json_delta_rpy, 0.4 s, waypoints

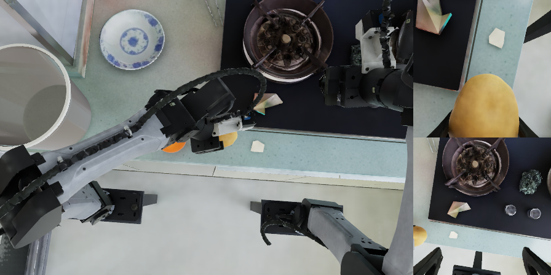R 271 -258 273, 42 9 -90, 14 -99 -3, 93. L 190 -23 88, 4 -37 -93, -98 -20 4, 59. Camera 49 -9 816, 18 1 -98, 7 -100 0

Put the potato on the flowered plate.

{"right": {"position": {"x": -41.4, "y": 137.6, "z": -70.8}, "rotation": {"roll": -0.4, "pitch": 3.0, "yaw": 27.1}}, "left": {"position": {"x": 114.5, "y": 116.6, "z": 21.8}, "rotation": {"roll": -0.2, "pitch": -2.2, "yaw": 18.3}, "grip": 0.55}}
